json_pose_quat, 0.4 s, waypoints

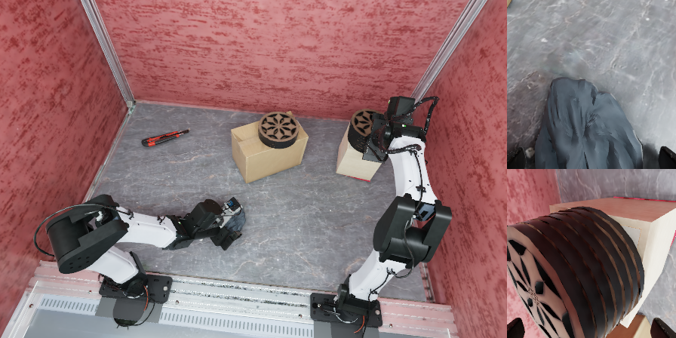R 470 -369 216, 63 -8 -77, -76 10 -64, 95. L 219 59 15, 48 -51 -71, -73 -69 0, 96. Camera -159 -31 904, 56 3 -83, 10 -99 3
{"right": {"position": [0.470, -0.369, 0.216], "rotation": [0.226, -0.622, 0.706, -0.253], "gripper": 0.095}, "left": {"position": [0.219, 0.059, 0.015], "rotation": [0.150, 0.849, -0.367, 0.349], "gripper": 0.096}}

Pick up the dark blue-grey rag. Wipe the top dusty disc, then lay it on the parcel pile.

{"right": {"rotation": [0.225, -0.622, 0.706, -0.252]}, "left": {"position": [0.223, 0.055, 0.022], "rotation": [0.158, 0.844, -0.364, 0.361]}}
